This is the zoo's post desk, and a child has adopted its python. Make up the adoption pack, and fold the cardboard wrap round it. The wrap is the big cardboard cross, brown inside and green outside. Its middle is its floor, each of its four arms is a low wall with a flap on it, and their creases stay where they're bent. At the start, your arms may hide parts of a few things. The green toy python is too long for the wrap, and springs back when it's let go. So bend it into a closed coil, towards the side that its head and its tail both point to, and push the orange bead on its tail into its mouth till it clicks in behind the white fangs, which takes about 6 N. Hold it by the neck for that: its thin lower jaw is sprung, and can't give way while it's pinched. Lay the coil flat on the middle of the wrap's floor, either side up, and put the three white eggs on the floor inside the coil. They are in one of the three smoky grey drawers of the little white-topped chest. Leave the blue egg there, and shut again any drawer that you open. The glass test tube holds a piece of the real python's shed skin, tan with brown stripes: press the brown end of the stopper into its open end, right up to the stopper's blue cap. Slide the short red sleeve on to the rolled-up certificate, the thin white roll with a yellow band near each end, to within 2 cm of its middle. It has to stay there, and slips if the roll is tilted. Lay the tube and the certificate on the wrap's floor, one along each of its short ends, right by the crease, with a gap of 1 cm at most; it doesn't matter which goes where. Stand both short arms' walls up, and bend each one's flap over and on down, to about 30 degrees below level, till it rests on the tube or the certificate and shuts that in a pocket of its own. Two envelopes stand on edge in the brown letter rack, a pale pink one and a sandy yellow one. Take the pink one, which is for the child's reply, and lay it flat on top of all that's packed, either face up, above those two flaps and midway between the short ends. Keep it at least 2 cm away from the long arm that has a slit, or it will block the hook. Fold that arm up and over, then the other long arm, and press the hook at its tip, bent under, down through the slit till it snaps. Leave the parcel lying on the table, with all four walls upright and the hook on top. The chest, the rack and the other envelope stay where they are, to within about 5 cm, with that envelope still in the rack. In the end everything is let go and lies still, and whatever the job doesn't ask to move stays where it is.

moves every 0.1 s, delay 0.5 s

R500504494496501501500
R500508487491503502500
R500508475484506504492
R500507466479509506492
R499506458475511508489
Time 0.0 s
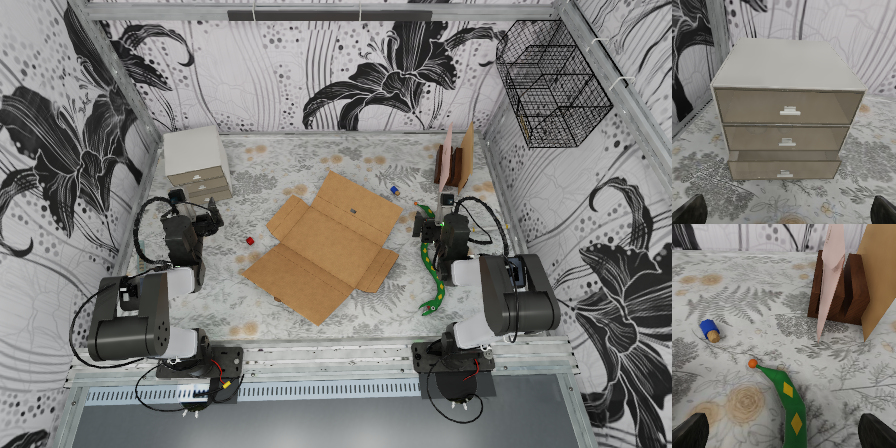C560 R577720389500543590600498501093 L412703383480524595597493523092

R500508454472513509493
R501511447467514509489
R502513441464515509492
R501512433460517510486
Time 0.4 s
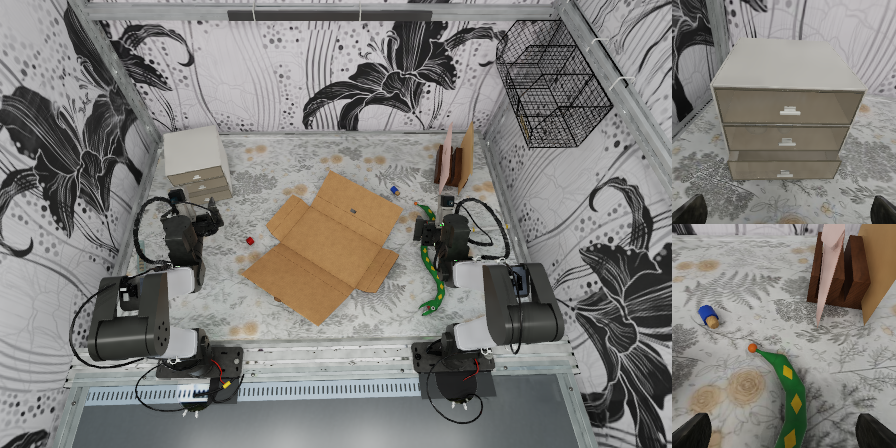C560 R577721384501550586600499499088 L412703383480524595597493523092

R500510426458518511490
R499507418454519513487
R499505412452520514492
R497502410451520515494
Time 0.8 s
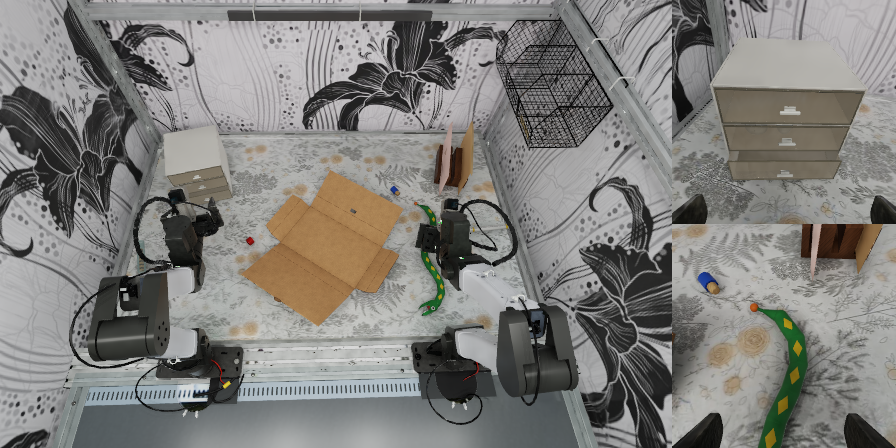C560 R576719373503568573599506489074 L412703383480524595597493523092

R496501409451520515500
R496501425459517512500
R495499442469513509500
R496496462480508506500
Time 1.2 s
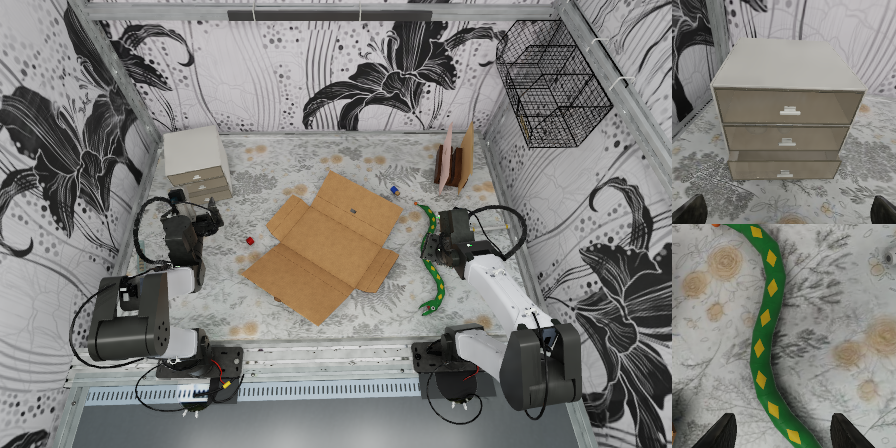C560 R576719357504590543595509472057 L412703383480524595597493523092

R497494477488504503500
R499494486493503502500
R499494491495502501500
R500494492495502500500
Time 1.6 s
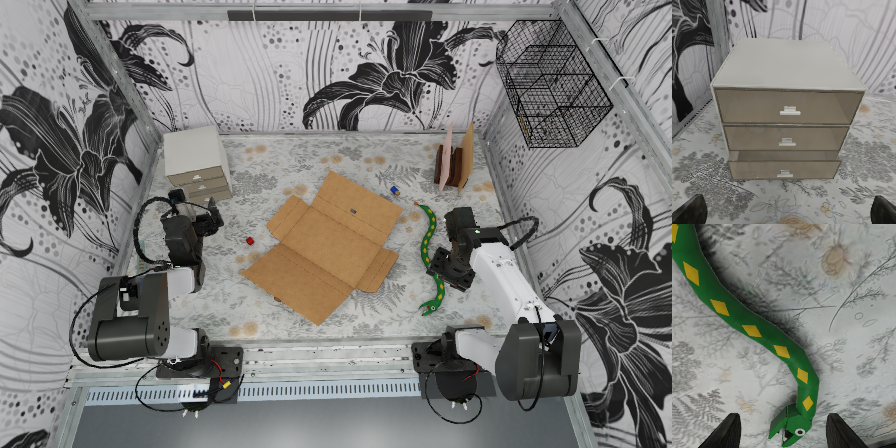C560 R576720337497600505588505453053 L412703383480524595597493523092

R500494492495501500500
R500496493496501500500
R500498494497501500500
R500499496
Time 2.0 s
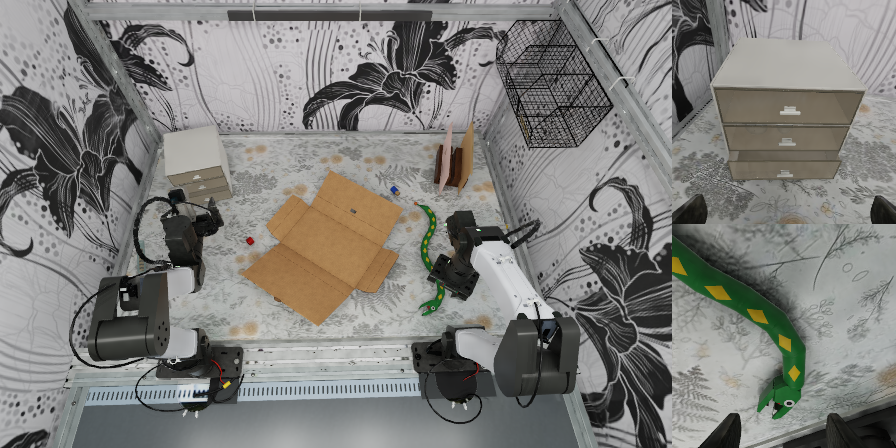C560 R576721331495600495586502449053 L412703383480524595597493523092

hold
hold
hold
hold
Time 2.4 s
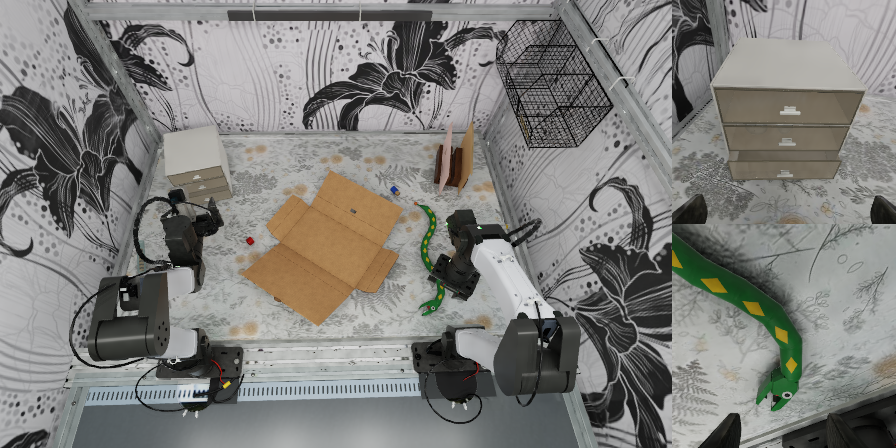C560 R576719330495600493586501448053 L412703383480524595597493523092

R500506502496499504500
R499512502492498508500
R501524502484497513500
R500532503480496517500
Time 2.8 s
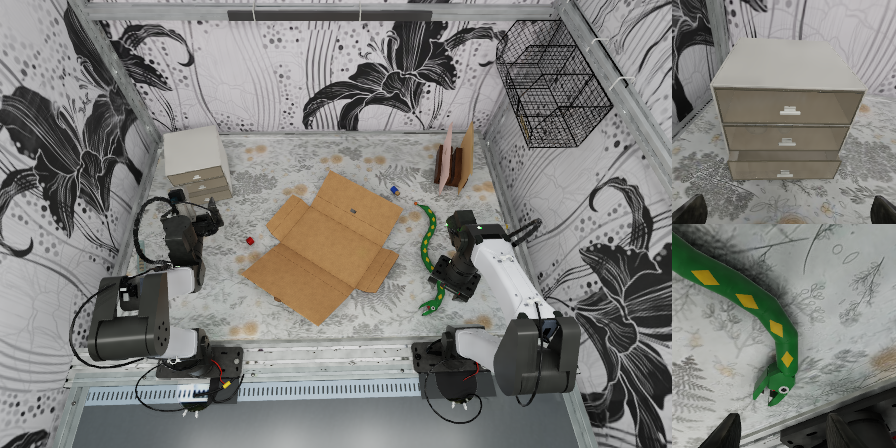C560 R576719329495599490585500447053 L412703383480524595597493523092

R500534505485496515490
R499532505492495511490
R497521504500496506492
R497515501501496504500
R497510497501497503500
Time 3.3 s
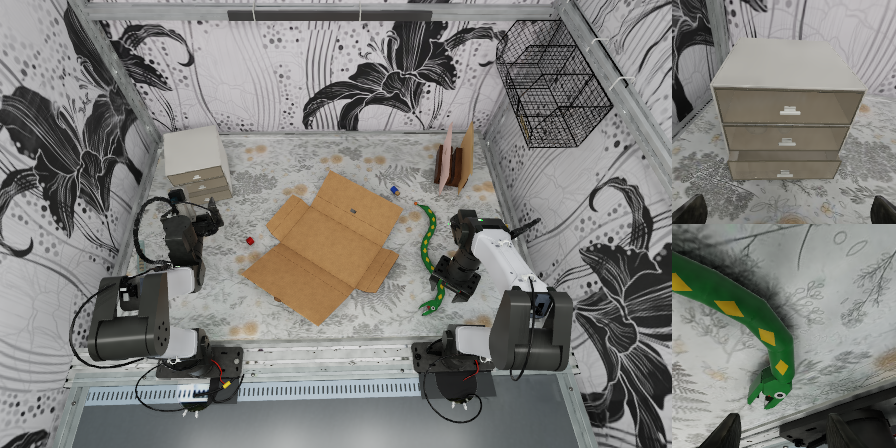C560 R577724328487596476584497445053 L412703383480524595597493523092

R498507494499498502500
R498506493
R498505492498499502500
R498504492498499502500
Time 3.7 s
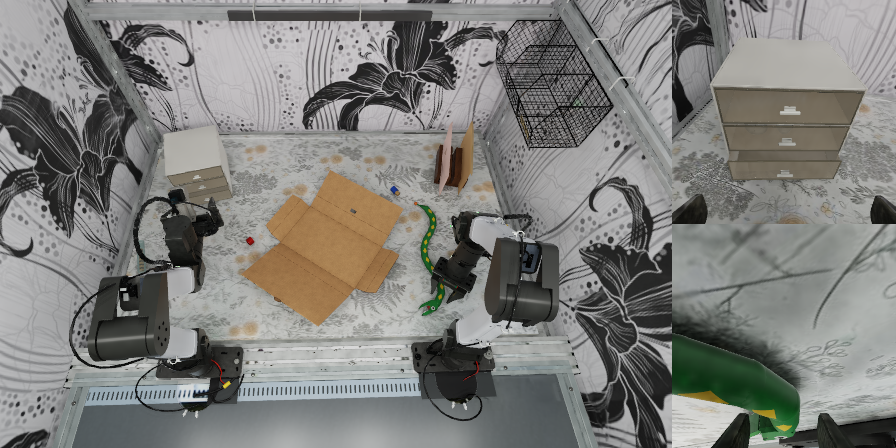C560 R578732330479591465585499447042 L412703383480524595597493523092

R498504491498499502500
R498503493498499501460
R498502496499499501460
R499501499499499501482
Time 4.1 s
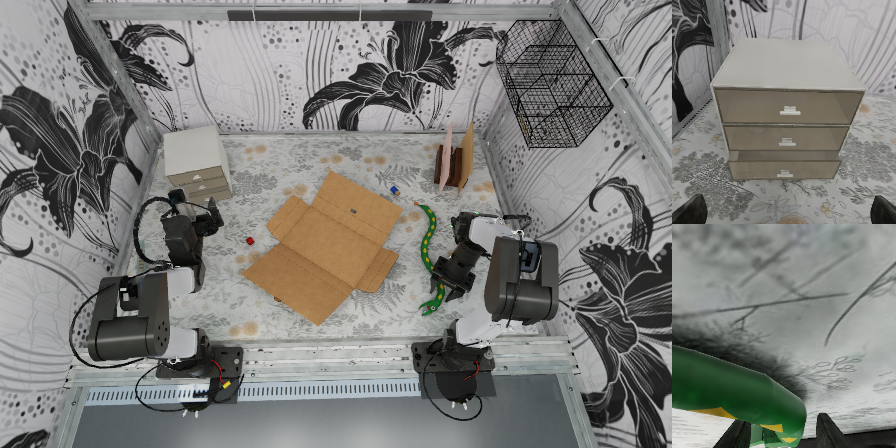C560 R577733331479592466585500448041 L412703383480524595597493523092

R499501499499499500482
R499501499500499500482
R499497498499500500490 L507502498497505504500
R499493497 L514504497494510508500
